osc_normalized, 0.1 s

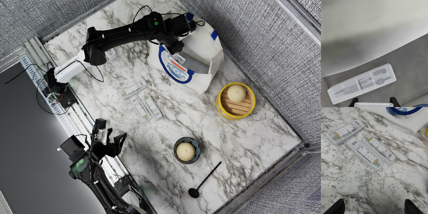R 104 -67 166, 79 25 -56, 50 -80 33, 63. L 534 105 129, 39 -8 -92, -9 -99 4, 34. Camera 146 -298 1167, 15 21 -97, 81 -59 0

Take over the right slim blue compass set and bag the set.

[0.000, 0.000, 0.000, 0.000, 0.000, 0.000, -0.36, 0.000, 0.000, 0.000, 0.000, 0.000, 0.000, 0.43]
